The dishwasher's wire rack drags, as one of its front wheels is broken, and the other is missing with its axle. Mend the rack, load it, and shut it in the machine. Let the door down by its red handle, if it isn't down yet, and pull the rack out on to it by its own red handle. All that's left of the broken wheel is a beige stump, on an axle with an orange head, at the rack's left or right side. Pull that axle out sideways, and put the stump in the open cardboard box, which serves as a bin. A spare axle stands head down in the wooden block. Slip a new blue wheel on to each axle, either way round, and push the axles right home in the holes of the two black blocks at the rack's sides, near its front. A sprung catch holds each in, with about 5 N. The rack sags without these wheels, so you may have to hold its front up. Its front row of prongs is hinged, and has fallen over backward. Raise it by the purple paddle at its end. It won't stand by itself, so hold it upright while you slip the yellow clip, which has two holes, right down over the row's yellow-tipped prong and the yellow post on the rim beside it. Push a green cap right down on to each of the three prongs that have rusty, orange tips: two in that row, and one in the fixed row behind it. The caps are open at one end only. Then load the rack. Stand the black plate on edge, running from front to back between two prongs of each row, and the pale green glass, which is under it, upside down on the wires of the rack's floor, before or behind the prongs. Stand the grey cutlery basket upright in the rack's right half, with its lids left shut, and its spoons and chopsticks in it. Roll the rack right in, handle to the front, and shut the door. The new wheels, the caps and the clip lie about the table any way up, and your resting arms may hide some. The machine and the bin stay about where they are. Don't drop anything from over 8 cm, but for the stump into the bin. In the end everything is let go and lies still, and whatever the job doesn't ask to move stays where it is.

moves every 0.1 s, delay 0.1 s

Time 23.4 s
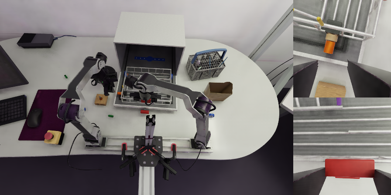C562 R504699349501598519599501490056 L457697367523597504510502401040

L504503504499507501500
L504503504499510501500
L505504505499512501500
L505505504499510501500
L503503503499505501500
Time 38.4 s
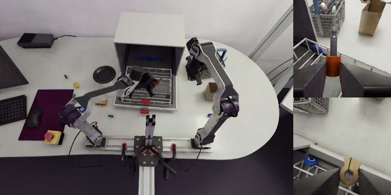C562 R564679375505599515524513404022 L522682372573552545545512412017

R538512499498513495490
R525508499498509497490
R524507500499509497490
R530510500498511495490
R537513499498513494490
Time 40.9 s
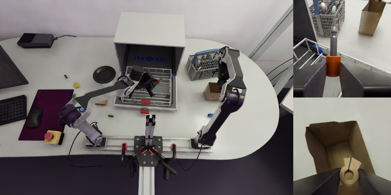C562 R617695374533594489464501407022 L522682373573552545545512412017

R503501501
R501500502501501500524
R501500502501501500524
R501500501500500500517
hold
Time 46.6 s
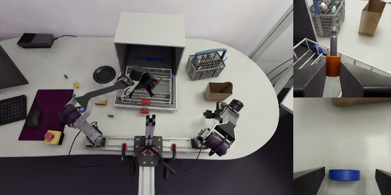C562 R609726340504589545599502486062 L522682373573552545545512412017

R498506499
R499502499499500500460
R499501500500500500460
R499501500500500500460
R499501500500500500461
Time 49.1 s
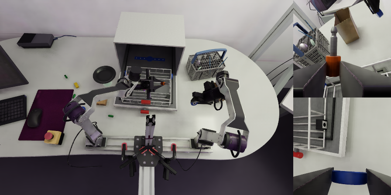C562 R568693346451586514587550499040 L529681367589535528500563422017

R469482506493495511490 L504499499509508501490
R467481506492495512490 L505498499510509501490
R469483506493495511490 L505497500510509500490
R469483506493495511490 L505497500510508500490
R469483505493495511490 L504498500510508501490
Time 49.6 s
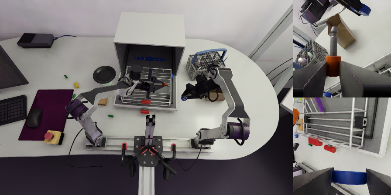C562 R554684348436576502577564499040 L531680366592533521489573433017

R471485505493495510490 L504497499509508501490
R482491503495497506490 L502498500505505500490
R485493503496498504490 L502499500504504500490
R485492502496498505490 L502500500504504501490
R484491502496498505490 L502499500504504501490
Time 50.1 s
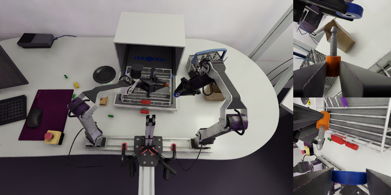C562 R544679350426567492567574499040 L532680365594531515482581444017

R487493502496499504490 L502498500503503500490
R490494501497499503490 L501499500503503500490
R492496501497498503490 L501500500503503500490
R492496500497499503490 L501499501502502500490
R492496501498499502490 L501499501502502500490
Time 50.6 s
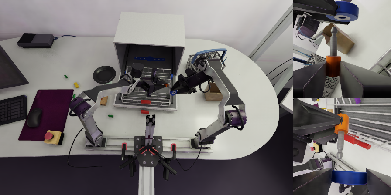C562 R539676351422562488562578497040 L533680365594531512479584449017

R492496501498499502490 L500499501502502501490
R493496501 L500500500
R496498500
R498498500
hold
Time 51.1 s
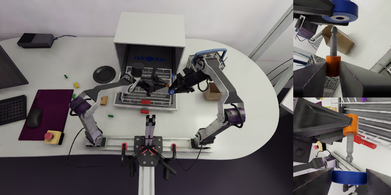C562 R536675351421560486561579496040 L533679365594532511478584451017

hold
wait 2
R501500502
R502501505500502500490
R503501508
R502500505502502500490
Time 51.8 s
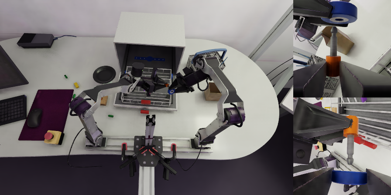C562 R536675352421560486561579495040 L533679365594532511477584451017

R501500503
hold
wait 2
R502500502
R503500502
R503500502
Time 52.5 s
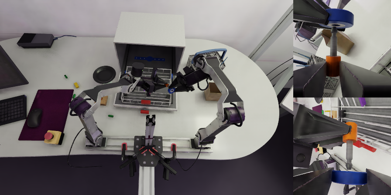C562 R537675354421560488561579495040 L533679365594532511477584451017

hold
hold
hold
R499501502
R498502505
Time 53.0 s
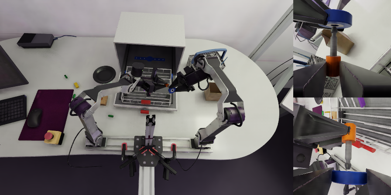C562 R537675354421560488560580495040 L533679365594532511477584451017

R498502504
R498502505
R497503506
R497503507
R498502505
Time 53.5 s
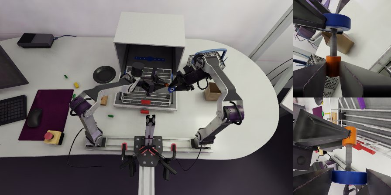C562 R536675356421559487560580495040 L533680366594532511477584451017

R499501503
hold
hold
hold
hold
hold
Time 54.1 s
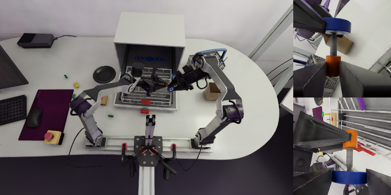C562 R536676356421560488560580495040 L533680366594532511477584451017

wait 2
R498501503
R497503507
R496504509
R496505509
R498503505
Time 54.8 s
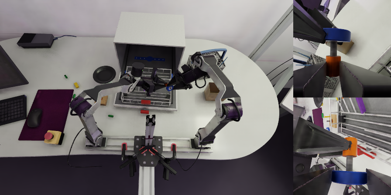C562 R534677359421560488560580496040 L533680366594532511477584451017

R499501502
R500500500499500500515
R500500500499500500515
R501500500499500500513
hold
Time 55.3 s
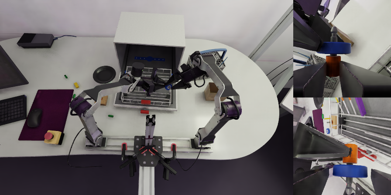C562 R534677360421559488560580496053 L533680366594532511477584451017

hold
R501501498
R500501498
R509494496500499499500
R518486494501498499500
R515488495505496499500
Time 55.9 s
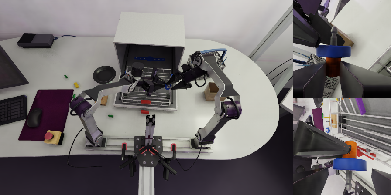C562 R536676359421560487561579496053 L533680366594532511477584451017

R507493495509494499500
R498501494510492498500 L485503501498498503490
R492504493510491498500 L470505502495495505490
R489506494511490499500 L461504504493493506490
R494505495507493499500 L473500503496495504490
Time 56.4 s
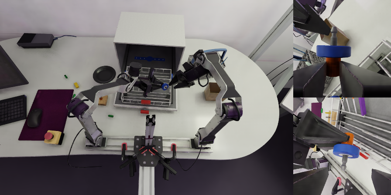C562 R537675358424563487562577514053 L527682366592537512475581446017

R494505494507494499500 L474500502496495504490
R492506495509492499500 L468503502495494506490
R489507493511490498500 L460505503493492507490
R493505495507494499500 L473501503496494504490
R494505494507493499500 L474501502496495504490
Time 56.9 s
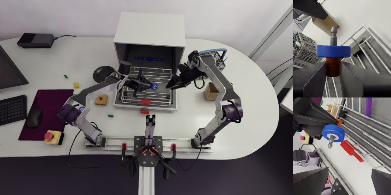C562 R534678357427567487561573531053 L512684367586547517473572436017

R492506495509492499500 L468504502495494506490
R490508494511490498500 L460505503493492507490
R493505494507493499500 L474501503496494504490
R494505494507494499500 L474502504496494504490
R492506495509492499500 L467504503495494506490
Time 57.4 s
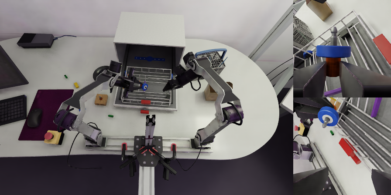C562 R531681356429570488558566547053 L499686367580557519472564428017

R490507494511490498500 L459505504493492507490
R494505495507494499500 L474501505496494504490
R494505494507494499500 L474500505497494505490
R492506495509492499500 L468503504495494507490
R489508494511490498500 L460504505493492507490
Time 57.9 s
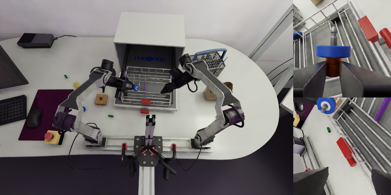C562 R527684355433573491552556564053 L484689367572567518472552419017

R489509493512489498500 L459506506493491508490
R489509492512488498500 L459508506492490509490
R491507493510490499500 L467507505493492508490
R489509493512490498500 L469509505492493509490
R487511493515488498500 L467513505490492512490
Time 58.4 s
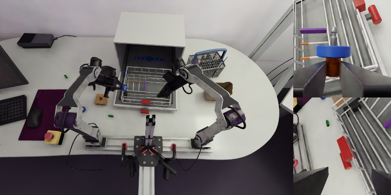C562 R522688354436577494543542580053 L468692368560578518476540411017

R485512491515485498489 L469516506489491513490
R485512491515485497489 L473517506489492513490
R485512492516486497493 L481519505488493513490
R485512491516486498500 L487521506487493514490
R492508493509491499500 L494514504492496509490
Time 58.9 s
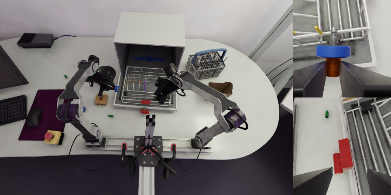C562 R515694352440580501524516596043 L455700370539592509482518403017

R493507493508492498500 L499512503493498507490
R492507495510491498500 L498514502492497509490
R491507494510491498500 L498513504493497509490
R495505495505495499500 L500509502495498505490
R499503496502498500500 L500507502496499504490
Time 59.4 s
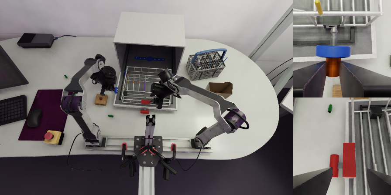C562 R511697351442581506511501599043 L454706371526597500486503401017

R501501498 L499507502496498505490
R501501498 L499508503496498506490
L499508502496498505490
L499508502495498505490
L498507502496498505490
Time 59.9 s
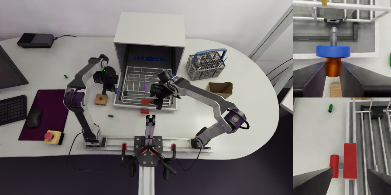C562 R510697351441581506510500599043 L453709372518598494489496401017

L500505502498499503490
L500502500
hold
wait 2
R494509501
R487519503
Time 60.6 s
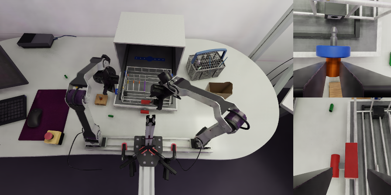C562 R510697351441580507510498600043 L453711372515598491490493401017

R485523502
R488526501497500498500
R490520501497500498500
R492516501
R495510500
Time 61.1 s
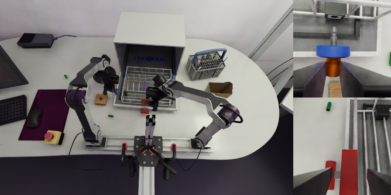C562 R504705352441581506508498600043 L453711372515598491491493401017

R498505500
R500502501499501500494
R500502501499501500494
R500502500499501500488
R500502500499501500488
